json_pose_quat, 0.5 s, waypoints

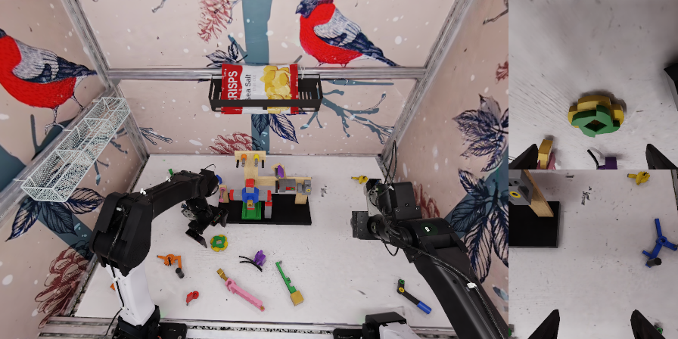R 249 -286 214, 60 0 -80, 0 -100 0, 59. L 292 162 54, -15 -21 -97, 84 -55 -1, 89. Camera -120 -6 802, 70 4 -72, 3 -100 -2
{"right": {"position": [0.249, -0.286, 0.214], "rotation": [0.000, 0.948, -0.002, 0.317], "gripper": 0.059}, "left": {"position": [0.292, 0.162, 0.054], "rotation": [0.056, 0.872, 0.472, -0.118], "gripper": 0.089}}

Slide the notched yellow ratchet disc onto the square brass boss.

{"right": {"position": [0.249, -0.287, 0.214], "rotation": [0.001, 0.949, -0.002, 0.316], "gripper": 0.060}, "left": {"position": [0.288, 0.150, 0.015], "rotation": [0.065, 0.873, 0.470, -0.115], "gripper": 0.090}}
